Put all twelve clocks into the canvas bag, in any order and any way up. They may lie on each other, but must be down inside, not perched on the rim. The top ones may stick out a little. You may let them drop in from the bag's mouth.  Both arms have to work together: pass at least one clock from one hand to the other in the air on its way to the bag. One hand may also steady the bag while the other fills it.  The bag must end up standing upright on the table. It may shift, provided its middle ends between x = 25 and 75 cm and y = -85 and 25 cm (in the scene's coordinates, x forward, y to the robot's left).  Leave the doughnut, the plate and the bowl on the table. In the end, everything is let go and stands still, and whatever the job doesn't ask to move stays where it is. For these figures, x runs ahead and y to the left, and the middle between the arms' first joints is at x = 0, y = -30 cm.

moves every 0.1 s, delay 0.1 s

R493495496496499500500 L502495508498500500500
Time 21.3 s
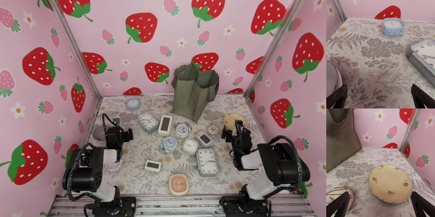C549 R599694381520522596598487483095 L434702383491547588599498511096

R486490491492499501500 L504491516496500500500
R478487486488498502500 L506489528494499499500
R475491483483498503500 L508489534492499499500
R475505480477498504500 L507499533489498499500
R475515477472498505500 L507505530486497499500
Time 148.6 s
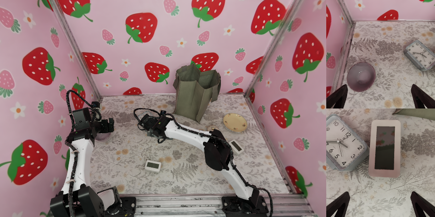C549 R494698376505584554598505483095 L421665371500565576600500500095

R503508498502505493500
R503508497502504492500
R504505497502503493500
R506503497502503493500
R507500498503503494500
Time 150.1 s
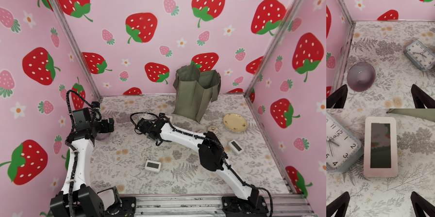C549 R494701375514582555598497479095 L421665371500565576600500500095

hold
R501507506
R502514512
R502521516
R504528519
R505531518
R503531516
R501529515
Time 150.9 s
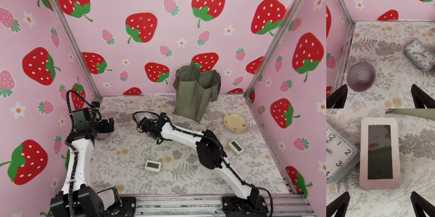C549 R496708381515582555597498477095 L421665371500565576600500500095

R500528514
R501527513
R501526513
R500520508498498501500
R499515504498497501500
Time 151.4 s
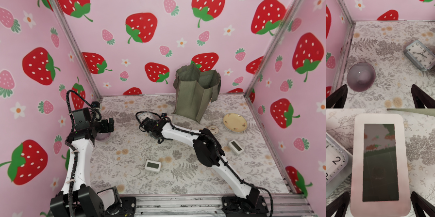C549 R497715386515581556597498477095 L421665371500565576600500500095

R498510501498497501460
R497508499498497501460
R498508499498498501460
R498508498498498501460
R499508498498498501460
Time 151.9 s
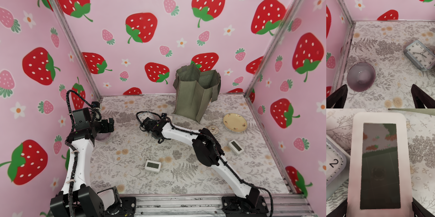C549 R497715387515581557598498478071 L421665371500565576600500500095

R499508498498499501460
R499507498
R500507498497500501490
R500507498497500501490
R500507498
R501497497499499502490
R502486497500498503490
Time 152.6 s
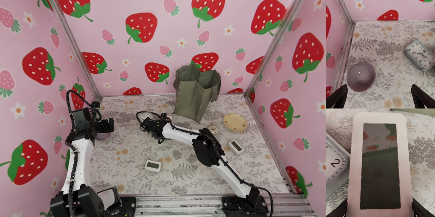C549 R497715387514581557598498480071 L421665371500565576600500500095

R506466496503495507490
R510445495506493510490
R513424498512491512490
R503426507514493513490
R498411516521492516490
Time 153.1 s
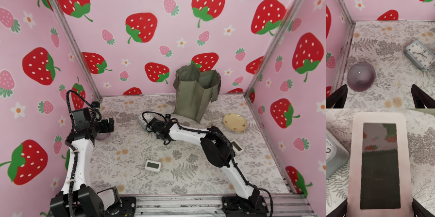C549 R503709382505582557599503487071 L421665371500565576600500500095

R493428517519495513490
R502424516521494511490
R505415520525493512490
R506423517522495510490
R507412523527495511490
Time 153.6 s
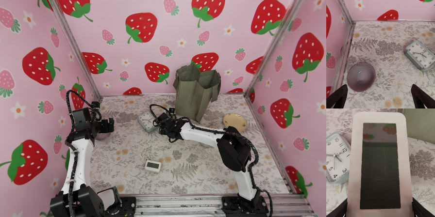C549 R506694385492573568599513498071 L421665371500565576600500500095

R500426521523496510490
R506422521526495509490
R511415526529495508490
R509422522526497507490
R503429518521499508490
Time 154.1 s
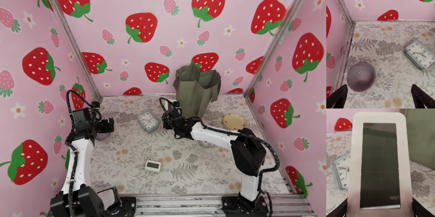C549 R510681391483559579598516509071 L421665371500565576600500500095

R504424519524498508490
R513419526528498505490
R511423522526498506490
R508428518522500507490
R509422519525499507490
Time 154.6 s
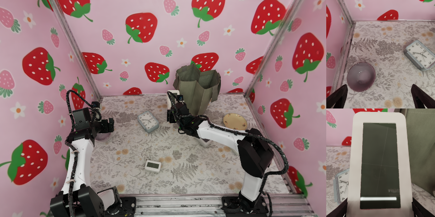C549 R514671398481546587598514515071 L421665371500565576600500500095

R515418527528498504490
R512423522526499505490
R511429516522501506490
R511425518524500505490
R512425521525499503490
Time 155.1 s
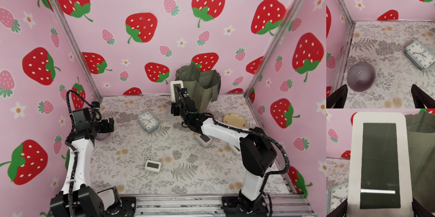C549 R518664406479534592598508519071 L421665371500565576600500500095

R509429517522499504490
R514430521522501504490
R511431523522501504490
R510429528524500503490
R512430532524501502490
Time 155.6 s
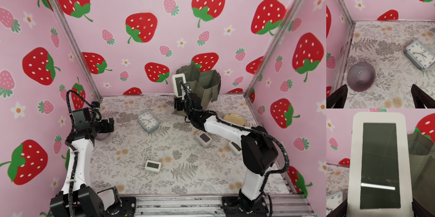C549 R523656414479522595598501522071 L421665371500565576600500500095

R513434532523501501490
R513437531521501501490
R512438531521500501490
R512439531520500501490
R512441531520501501490
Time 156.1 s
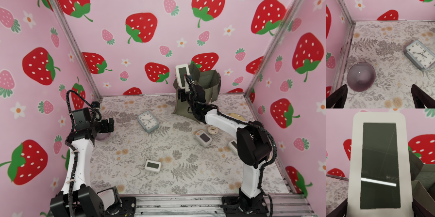C549 R529651427480513597598493520071 L421665371500565576600500500095

R512444530519501501490
R512445530518501501490
R512448530517500501490
R513449530517501501490
R514457531515501500490
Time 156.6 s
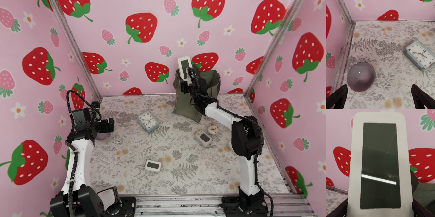C549 R534646441481505598597487520071 L421665371500565576600500500095

R514463531513502500490
R510465527512501500490
R507466522511500501490
R504467512510500501490
R503470505508500502490
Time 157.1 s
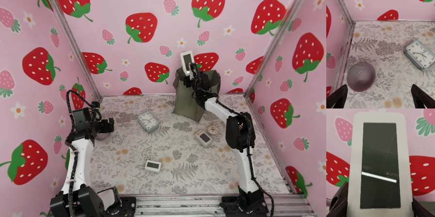C549 R538646453481499598597484518071 L421665371500565576600500500095

R502472500507501502490
R502473500506501502490
R502473500506501502525
R502473500507501502525
R502474499506501502522
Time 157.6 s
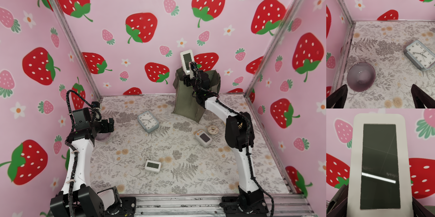C549 R538644453481497598597484518094 L421665371500565576600500500095

R502482499504501501500
R501490499
R501494499
R501497499
R500497499
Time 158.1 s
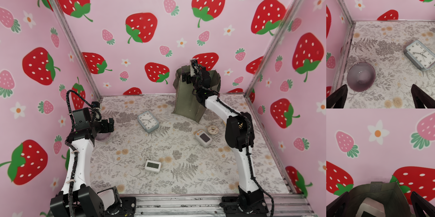C549 R538640453481494598597484518095 L421665371500565576600500500095

R507491493496500499500
R513484487492500499500
R518479477486499497500
R521472468483498497500
R519478461478497497500
R514493459474496497500
R512510460469495498500
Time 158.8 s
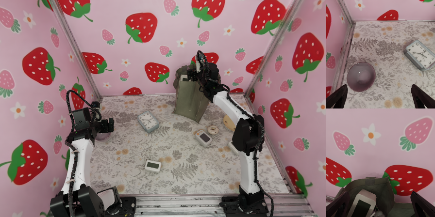C549 R546630445482511598596483520095 L421665371500565576600500500095

R513521460467495499500
R517524459466496500500
R519521457468497501500
R513514464476498502500
R511511465479498503500
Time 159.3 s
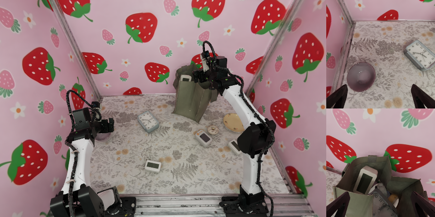C549 R552634435479542589595488528095 L421665371500565576600500500095

R509509467481498503500
R509506469483499503500
R509504473485499503500
R507507476487499503500
R506508478488499503500
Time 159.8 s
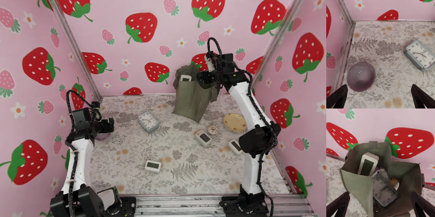C549 R556634428478553582595494530095 L421665371500565576600500500095

R505511480489499502500
R504507481490500502500
R504502482491500503500
R503499483493500503500
R502502487494500503500
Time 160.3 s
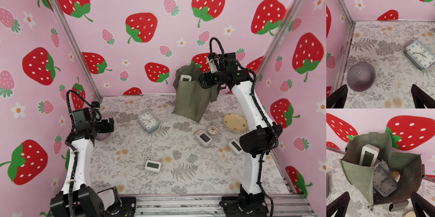C549 R558635424478559578595496530095 L421665371500565576600500500095

R501508489493500502500
R499507490494500502500
R499506491495500502500
R499505493496500502500
R499504493496500502500
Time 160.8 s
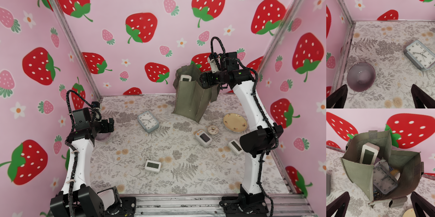C549 R558636423477561576595498530095 L421665371500565576600500500095

R499504493497500502500
R499502495
R500501496
R500498497
R501498498
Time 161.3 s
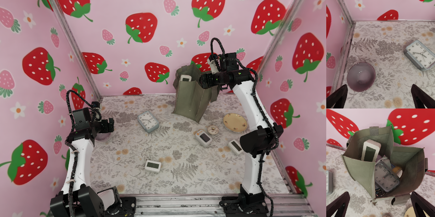C549 R558638422477563574595500530095 L421665371500565576600500500095

R501496499
R500497500
hold
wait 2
R493502494500499500500
R485504488499498500500
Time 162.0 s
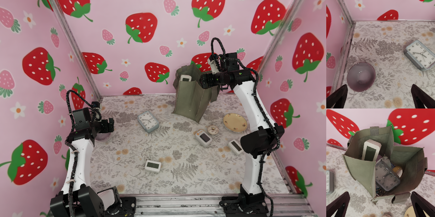C549 R558638420477564573595500530095 L421665371500565576600500500095

R477506482
R471503481502497500500
R469504481504497501500
R472504484506499501500
R475505487508500502500
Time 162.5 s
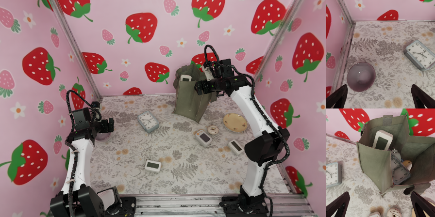C549 R549643410472566570593502536095 L421665371500565576600500500095

R474506490510500503500
R473507492511500503500
R473506495513500504500
R472507497513500504500
R473507498512500505500
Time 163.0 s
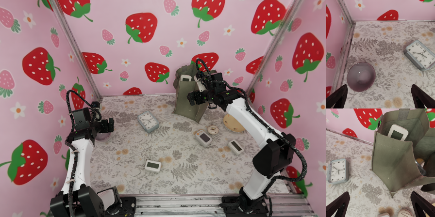C549 R538651402468561572592502540095 L421665371500565576600500500095

R473507499511500505500
R473508500510500505500
R473510499508500504500
R473511498506500503500
R474513498504500502500
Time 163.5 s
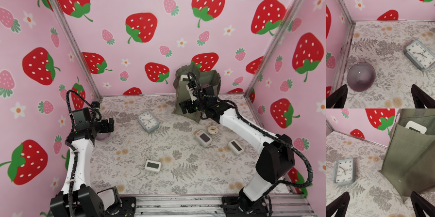C549 R528659398463556574590503543095 L421665371500565576600500500095

R474516498502499501500
R474521497500499500500
R474528497497499499500
R473536497495499497500
R473540497493498496500
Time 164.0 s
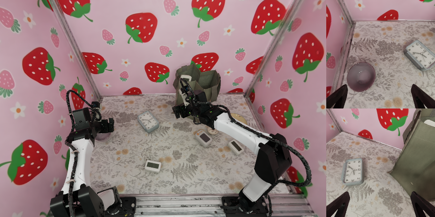C549 R518663395458555572588505547095 L421665371500565576600500500095

R473540496493498495500
R473538495492498494500
R472535495492498494500
R472532495492498493500
R474532494492498493500
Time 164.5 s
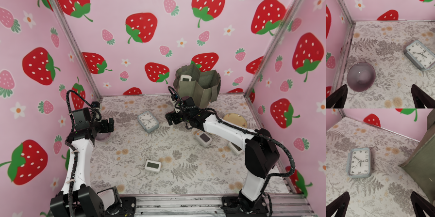C549 R508675391457564564585506552095 L421665371500565576600500500095

R475534493491498492500
R476537492491498491500
R475538492491498490500
R476539492491498489500
R477539492491498489500
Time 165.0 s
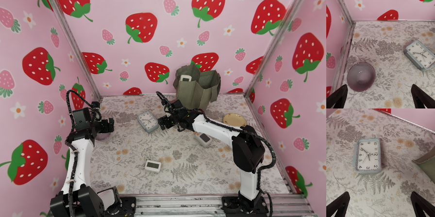C549 R497684388458572555583505556095 L421665371500565576600500500095

R485532494493499490500
R489531494494500491500
R490529495495500491500
R488528497495500492500
R490527497496499492500
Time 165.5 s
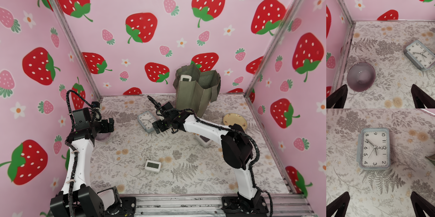C549 R491691386461578549581504558095 L421665371500565576600500500095

R493526497496500492500
R495524498497500493500
R494523499498500494500
R494523499498500494500
R494524499498500494500
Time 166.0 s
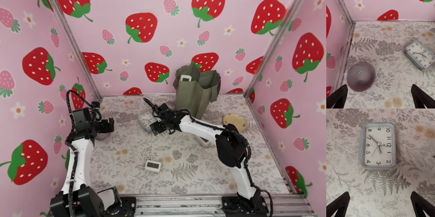C549 R489694385463580547581503559095 L421665371500565576600500500095

R493523500498500494500
R495521500498500494500
R497519500498501494500
R499517499499501495500
R500516499499501495500
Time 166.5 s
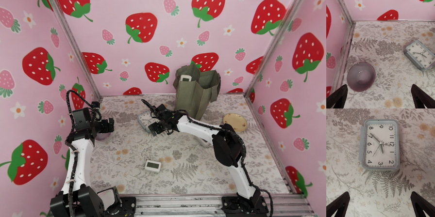C549 R487696385463581546580503559095 L421665371500565576600500500095

R500516499499501495500
R500516499499500495500
R500514499499500496500
R500510499
R500503500
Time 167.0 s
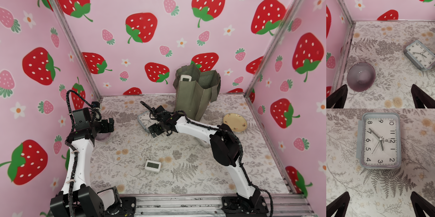C549 R487701385467583545581500559095 L421665371500565576600500500095

hold
R499498501
hold
hold
hold
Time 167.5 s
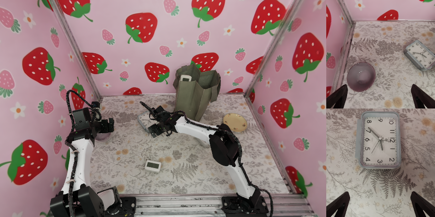C549 R487700385467583545581500559095 L421665371500565576600500500095

hold
R498509502
R495518505
R493524508500501500500
R491524510
R490516512
R490509513503501503500
R490505514503501504500
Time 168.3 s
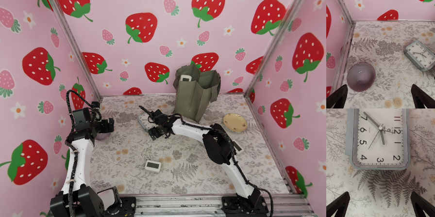C549 R485711387469585543581499559095 L421665371500565576600500500095

R491507514503501503500
R492509513502501502500
R492511513
R493510512
R493510512
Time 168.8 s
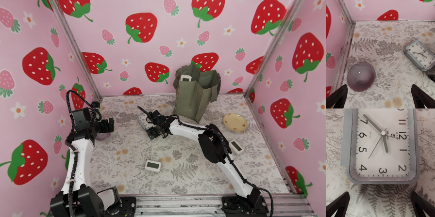C549 R482715390469584544581499559095 L421665371500565576600500500095

R493507513
R492504515502500502500
R494501516
R497500515
R501501511
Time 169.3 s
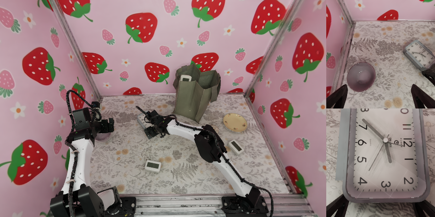C549 R478717394467583546581500559095 L421665371500565576600500500095

R500502507
R498503504
R495503502
R497503504
R499503507
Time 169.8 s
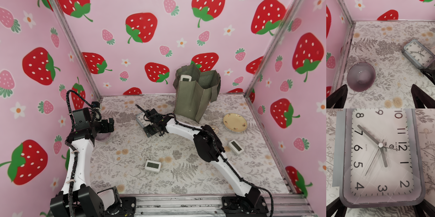C549 R477717396467583546581499558095 L421665371500565576600500500095

R502503507
R501503504
R502504502
R503504501499499500460
R502503501499499500460
